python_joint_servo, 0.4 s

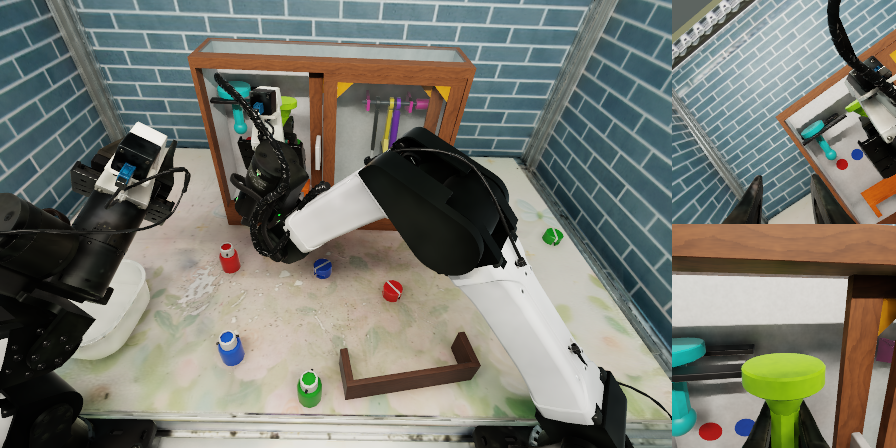R joints 55 137 89 76 59 -25, 438 73 245, 96 -12 23, -13 -99 1, 18. L joints -29 45 6 61 -16 44, 267 211 299, 92 -19 35, 5 -82 -57, 37. Camera -118 -12 522, 74 -2 -68, 1 -100 3
right.servo_j([0.964, 2.390, 1.550, 1.327, 1.037, -0.438])
right.gripper.move(0.018)
left.servo_j([-0.509, 0.792, 0.104, 1.065, -0.282, 0.766])
left.gripper.move(0.037)

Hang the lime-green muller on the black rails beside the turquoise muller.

right.servo_j([0.896, 2.503, 1.712, 1.306, 0.937, -0.437])
right.gripper.move(0.000)
